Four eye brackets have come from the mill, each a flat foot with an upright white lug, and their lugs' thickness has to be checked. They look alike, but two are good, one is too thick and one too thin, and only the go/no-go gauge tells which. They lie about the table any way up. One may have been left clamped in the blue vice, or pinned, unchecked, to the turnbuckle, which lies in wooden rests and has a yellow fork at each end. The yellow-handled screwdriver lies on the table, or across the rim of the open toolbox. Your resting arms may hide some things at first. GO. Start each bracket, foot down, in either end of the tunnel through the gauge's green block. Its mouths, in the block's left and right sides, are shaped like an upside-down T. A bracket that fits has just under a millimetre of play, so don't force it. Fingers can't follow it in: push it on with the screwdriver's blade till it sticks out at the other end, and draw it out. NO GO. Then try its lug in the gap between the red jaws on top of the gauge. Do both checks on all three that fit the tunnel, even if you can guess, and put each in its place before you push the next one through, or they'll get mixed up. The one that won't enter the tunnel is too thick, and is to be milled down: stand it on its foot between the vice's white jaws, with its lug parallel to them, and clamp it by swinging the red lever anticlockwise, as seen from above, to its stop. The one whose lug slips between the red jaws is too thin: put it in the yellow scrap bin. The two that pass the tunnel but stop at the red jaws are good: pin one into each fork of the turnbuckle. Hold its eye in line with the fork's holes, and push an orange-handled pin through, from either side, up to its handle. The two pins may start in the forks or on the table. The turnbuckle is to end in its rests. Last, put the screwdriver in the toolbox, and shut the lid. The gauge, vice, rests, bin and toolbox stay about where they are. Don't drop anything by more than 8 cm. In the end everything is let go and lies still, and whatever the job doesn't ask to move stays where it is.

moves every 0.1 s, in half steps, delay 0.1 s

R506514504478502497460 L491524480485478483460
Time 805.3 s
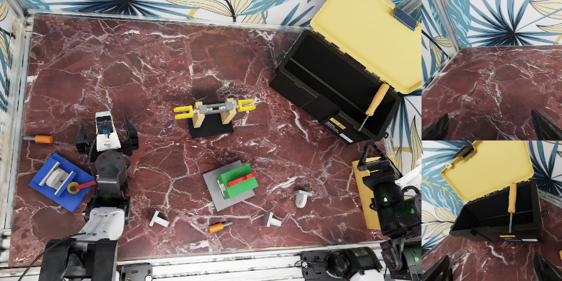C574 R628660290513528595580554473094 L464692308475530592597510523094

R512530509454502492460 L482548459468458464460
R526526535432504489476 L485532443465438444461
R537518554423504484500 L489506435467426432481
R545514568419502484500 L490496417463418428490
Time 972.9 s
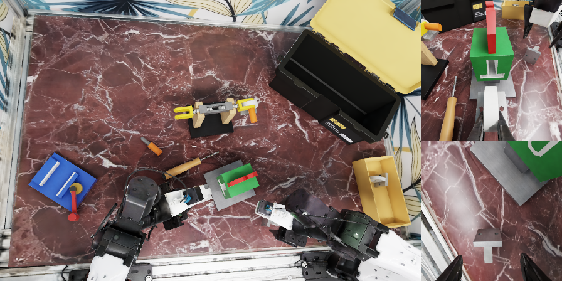C574 R576698248475596510533499594064 L522691261582548531535502406014

R490550494496502500500 L420576466502530498490
R492548494 L453578476500524498490
R496538492 L487558473504522496490
R498528492 L501540480506516494490
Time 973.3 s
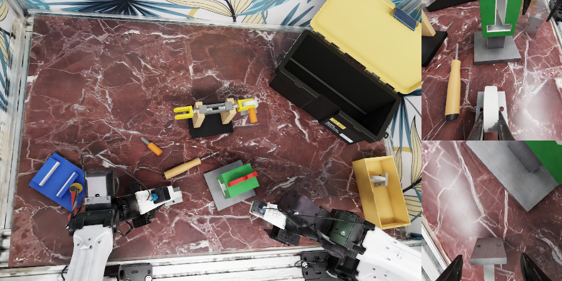C574 R575704248474596509534500594064 L507704261582552524529499404014

R500520492 L507532478502510492490
R502518490494500498500 L507532472494506492490
R507520488494500496500 L508524466490504492490
R507520488494500496500 L508514466490502492490
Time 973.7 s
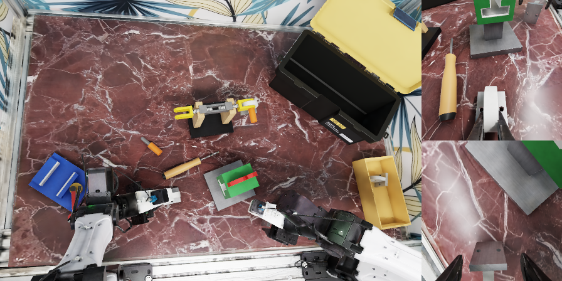C574 R574705249473596510534500594064 L506710262583551522524503403014

R507516488494500496500 L508506466490502492524
R502510492 L508506466488502491524
R500504496 L508506464486502491519
L508508462484502493500
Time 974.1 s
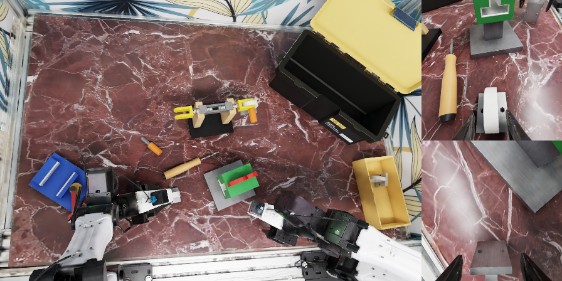C574 R575707248475597508534501594064 L507710262583550523524505403036

L506510466484502495500
L503508474488502497500
L503504484492500498500
L502504490
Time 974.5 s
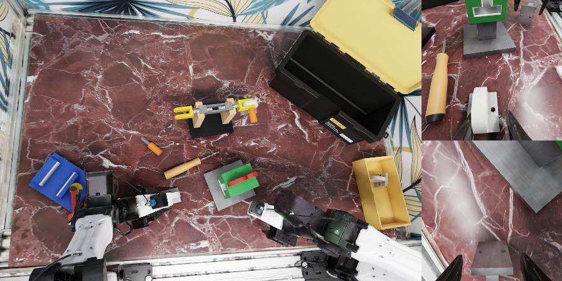C574 R575707247475597507534502594064 L507710259585549521523501403036

L491512486485496525500
L479520483475492553500
L472514491474492573500
L468510500478490583500
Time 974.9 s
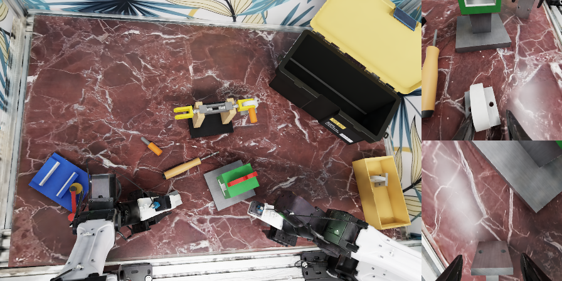C574 R575707247475597507534502594064 L507711256579559517523498403036

L466508508480488583500
L463506512484484583500
L467504516486486579500
L473500521492488576500
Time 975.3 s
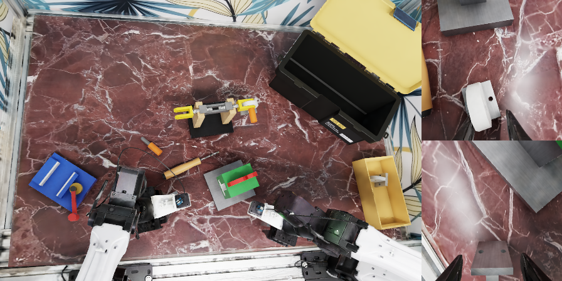C574 R575707247475597507534502594064 L507711255554584509520498402036

L485500521495490560500
L495500518496492546500
L493498518501490530500
L491496520505490518500
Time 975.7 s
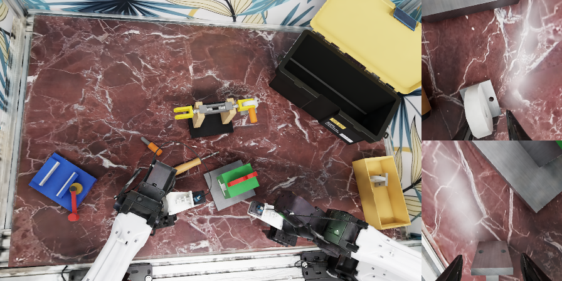C574 R575707247475597507534502594064 L508711255531595503519497402036

L489494519508492510500
L493494522508494508500
L495492522510494506500
L497492524510494506500
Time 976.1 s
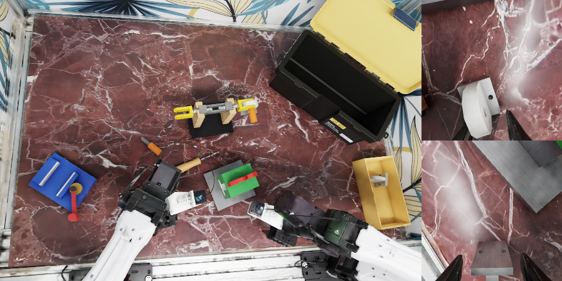C574 R575707247475597507534502594064 L507712255526596502521496402036

L499492522510496504500
L501492518508498502500
L501496512
L502498506
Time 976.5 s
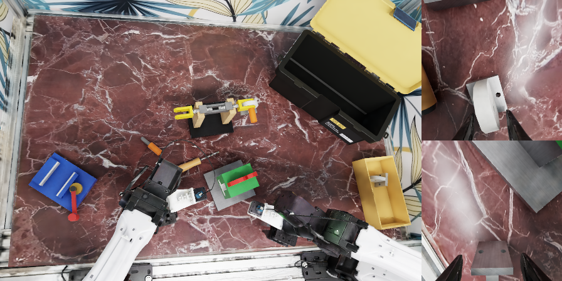C574 R575707247475597507534502594064 L506711257523597505524499403036

L502498502
L504498502
L504498502
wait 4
R500500500500500500460 L502500498498478498500
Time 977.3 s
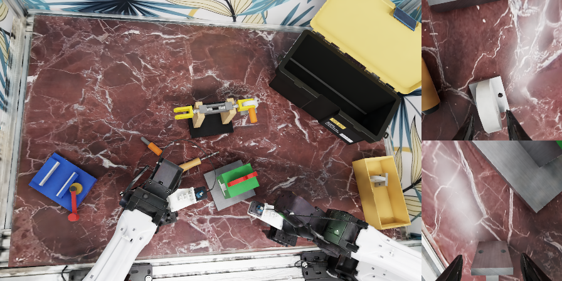C574 R575707247475597507534502594064 L506711257523597506524500403036

R500500500500500500460 L502500498496456498500
R500500500500500500460 L502500496498454498500
R500500500500500500461 L498502494500458500500
R500500500500500500461 L492508492500472502464
